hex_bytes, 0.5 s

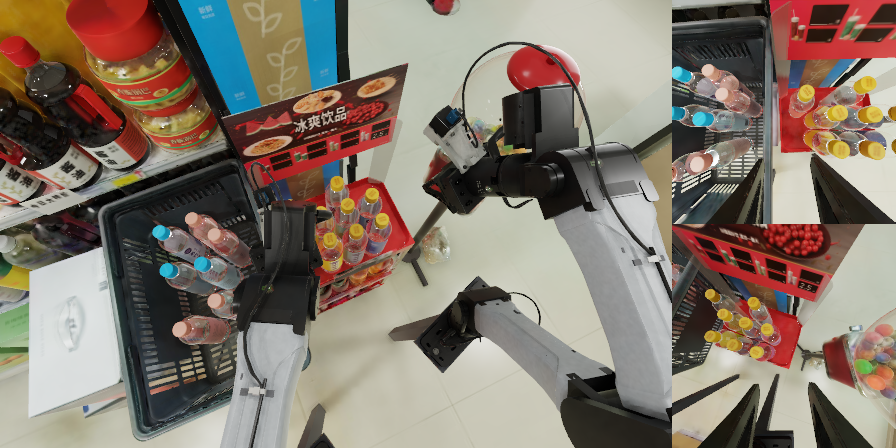R 178 479 271, -39 82 43, 75 0 67, 50. L -98 542 172, -23 82 53, 92 2 38, 49. Camera 830, 0 93 36, 100 0 0

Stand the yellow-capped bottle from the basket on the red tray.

8008008008008008007428007FB7FA800800800760
